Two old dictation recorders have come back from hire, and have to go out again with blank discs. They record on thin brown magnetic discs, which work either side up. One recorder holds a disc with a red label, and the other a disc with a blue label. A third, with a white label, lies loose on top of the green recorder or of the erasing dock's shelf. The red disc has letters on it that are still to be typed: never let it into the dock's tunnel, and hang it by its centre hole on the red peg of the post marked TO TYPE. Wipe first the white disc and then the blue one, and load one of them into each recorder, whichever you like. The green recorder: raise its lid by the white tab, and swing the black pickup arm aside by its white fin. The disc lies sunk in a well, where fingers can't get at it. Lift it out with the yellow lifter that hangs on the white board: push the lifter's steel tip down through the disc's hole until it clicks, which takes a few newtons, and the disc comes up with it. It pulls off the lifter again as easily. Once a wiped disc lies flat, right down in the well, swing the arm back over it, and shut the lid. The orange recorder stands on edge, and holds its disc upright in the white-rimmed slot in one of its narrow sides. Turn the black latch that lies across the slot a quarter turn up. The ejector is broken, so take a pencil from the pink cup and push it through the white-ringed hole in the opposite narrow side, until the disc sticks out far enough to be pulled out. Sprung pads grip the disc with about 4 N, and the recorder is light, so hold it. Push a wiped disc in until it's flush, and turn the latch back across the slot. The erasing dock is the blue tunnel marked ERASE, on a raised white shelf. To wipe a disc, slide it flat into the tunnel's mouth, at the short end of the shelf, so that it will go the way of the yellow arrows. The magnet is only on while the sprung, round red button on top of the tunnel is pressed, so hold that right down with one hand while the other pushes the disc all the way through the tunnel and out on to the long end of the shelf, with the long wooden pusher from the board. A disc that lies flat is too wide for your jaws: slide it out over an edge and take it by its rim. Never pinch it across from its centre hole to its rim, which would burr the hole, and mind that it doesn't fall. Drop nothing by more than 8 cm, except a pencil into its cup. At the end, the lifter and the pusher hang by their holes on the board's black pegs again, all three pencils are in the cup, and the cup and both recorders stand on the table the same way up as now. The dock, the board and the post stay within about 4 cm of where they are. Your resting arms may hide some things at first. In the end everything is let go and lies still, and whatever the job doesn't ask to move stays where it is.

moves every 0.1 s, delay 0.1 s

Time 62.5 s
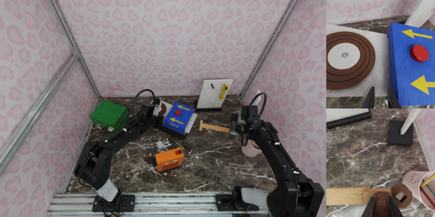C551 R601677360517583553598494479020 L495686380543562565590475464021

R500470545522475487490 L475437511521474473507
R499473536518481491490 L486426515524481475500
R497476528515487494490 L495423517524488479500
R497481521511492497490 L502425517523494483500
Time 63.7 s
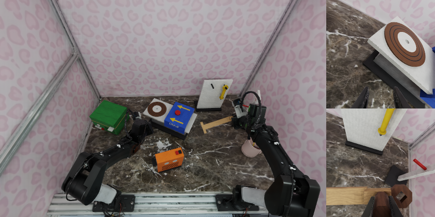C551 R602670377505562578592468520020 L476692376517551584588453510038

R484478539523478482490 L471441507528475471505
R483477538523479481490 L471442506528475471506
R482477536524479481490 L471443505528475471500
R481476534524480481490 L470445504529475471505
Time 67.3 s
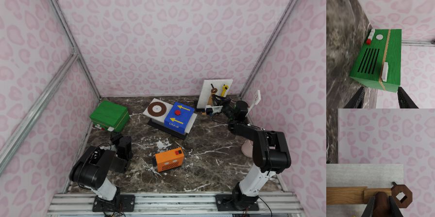C551 R576664409454502589500400503020 L425698363440521577488402517049

L501498502
hold
L501502499
L501503499
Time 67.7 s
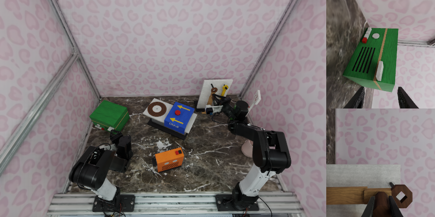C551 R576663409454502589499400502020 L425697364440520578487402515049

L501502499
L501503499
L501503499
L500502499
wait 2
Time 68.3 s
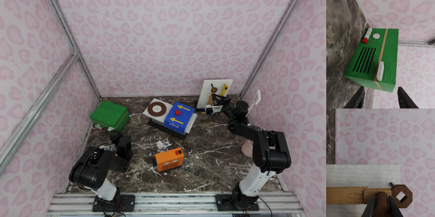C551 R576663409454502589499400502020 L425697363440521577487402516049

hold
hold
hold
hold
hold
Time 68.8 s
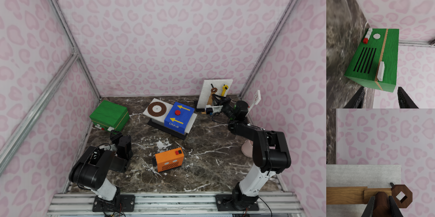C551 R576664409454502589500400502020 L425698363440521577487402517049

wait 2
R501499502 L497502505
R501498504501501501490 L493503510
R501498506 L490504515
R501499506 L490503520
R501498506 L491501522501503501500
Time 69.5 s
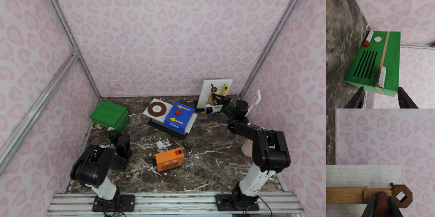C551 R576664410454502589500400503020 L422699365439522576486402517049

R501496505 L492501522501503501500
R501498504 L496490519497504506500
R501500502 L501477516493505511500
R501502501 L504465515488505516500
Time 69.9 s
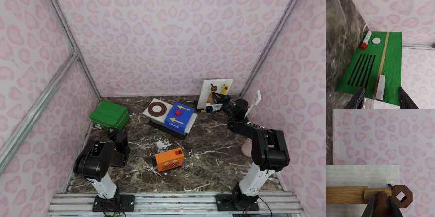C551 R576662411454501589500400501020 L419698370439521576488402518049

R501502501 L504459514484505520500
R501502502 L505460517480504522500
R501502504 L505461518479503523500
R501502505 L507464520478503523500
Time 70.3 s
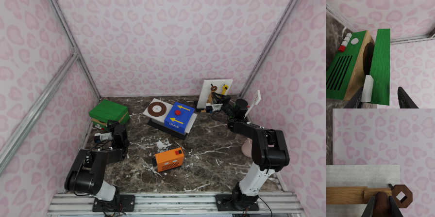C551 R576663412454501589500400502020 L420683375438520576508405531049

R501500506 L507466520477503523500
R500499505 L508467523477503524495
R500499505 L509467525478504524495
R500500505 L510470527477504524500
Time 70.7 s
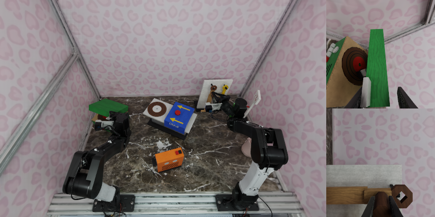C551 R576663413454501589500400502020 L423673381436521574525415546047

R500500506 L510476529476503524500
R500501506 L510481531476502523500
R500501506 L511483532476502523500
R501501504 L511487533476503523500
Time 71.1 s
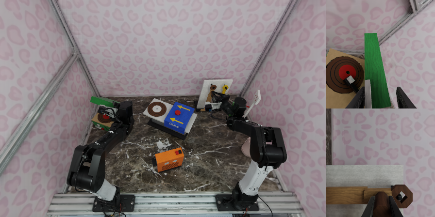C551 R575664415454502589500400502020 L427663392434522572545434561045

R501500502 L512489533476503523500
L512492534476503523500
L513494535476503523500
L513497535476504522500
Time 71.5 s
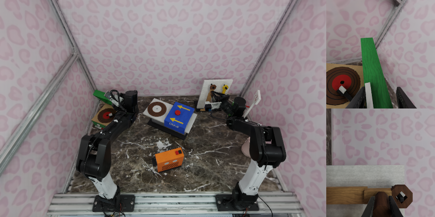C551 R575664416454502589500400502020 L430659402432522570557455569045

L513500535476504522500
L512503531477504520500
L511505528479503519500
L510507524481503517500
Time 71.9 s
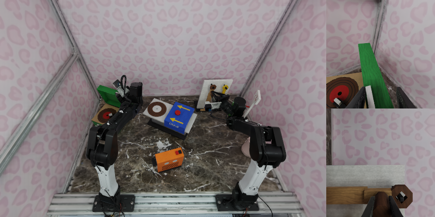C551 R576664416455502589500400502020 L434657414430523568566483573045

L509508523482503515500
L509509522484503514500
L510510522484503514500
L508510515488502510500
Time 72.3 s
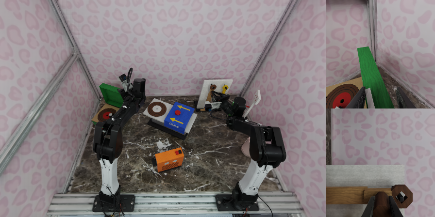C551 R576664416455502589500400502020 L436657419429523567569500573045

L506509510491501507500
L513505497494501504500
L522501488496501503500
L528499480497501502500
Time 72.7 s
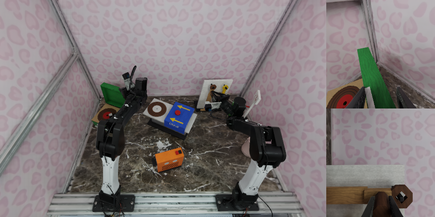C551 R576664416455502589500400502020 L439659421429524566570511571045

L529495473497502501500
L513494471494506498495
L496493471491510496495
L487496474488514495495
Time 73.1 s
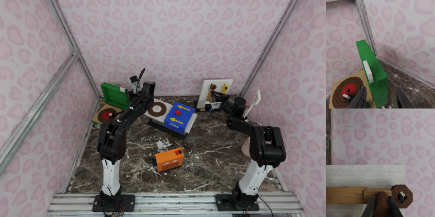C551 R576664416455502589500400502020 L447659412434529569575516565041

L486502479485518494500
L489508485483521495500
L493514488482523496500
L493517491482525497494
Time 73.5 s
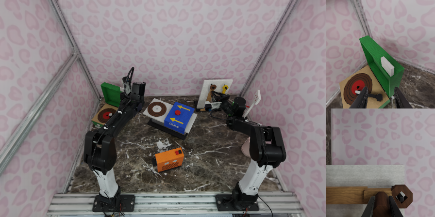C551 R576664416455502589500400502020 L441658406445540573583518553039

L493517492482526497494
L492515495483527497494
L493513496484528497500
L493514497485529497500
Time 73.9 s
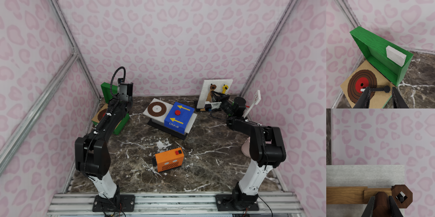C551 R576664416455502589500400502020 L435662403462555574592522531032

L494515497486530496500
L493513498487530496495
L493510499489531496495
L493508500491532496494
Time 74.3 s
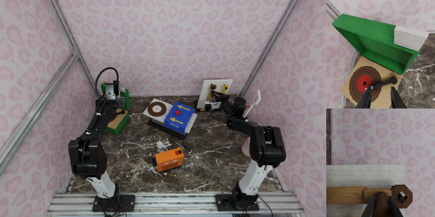C551 R576664416455502589500400502020 L429668401481568571598521506028

L493512502492532496500
L493521501491532495500
L493525499490533495500
L493525497492533494500
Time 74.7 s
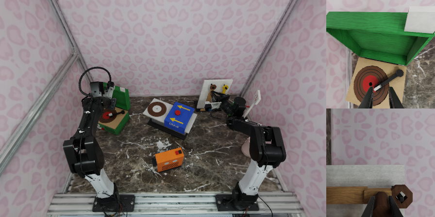C551 R576664416455502589500400502020 L421670400500574567597517480023

L492523494493533493500
L493522492495532492500
L496520491497530492500
L500518491498526492500
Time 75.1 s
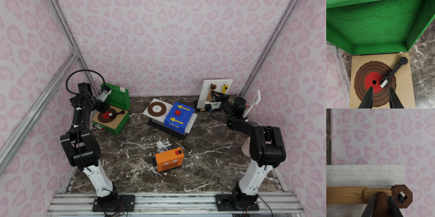C551 R576664416455502589500400502020 L414678398522579557588509453023

L503515492499522493500
L503512495500519493500
L503510496500516493500
L502509496500513493500
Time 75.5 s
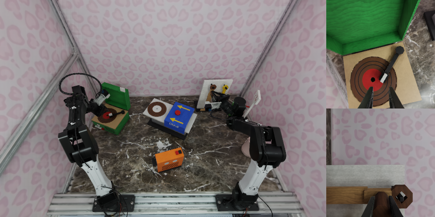C551 R576664416455502589500400502020 L412682395534579551579505439023

L502509496500511493500
L501508496500510494500
L500508497501510494500
L501507499501508494500
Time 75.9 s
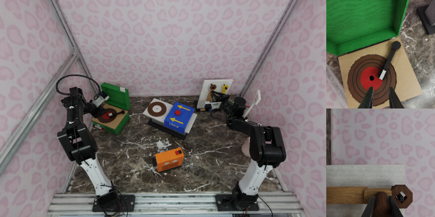C551 R576664416455502589500400502020 L411684394539579547574504433023

L503506500500506494500
L505504501500505494500
L505503502501504494500
L505503502501503494500
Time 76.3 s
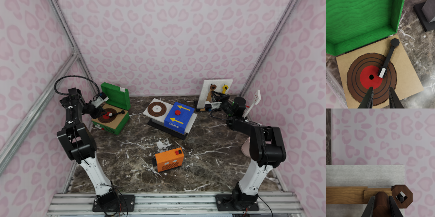C551 R576664416455502589500400502020 L410684393541579546572504430023

L504503502500502495500
L502503502500502496500
L501502501500501497500
hold
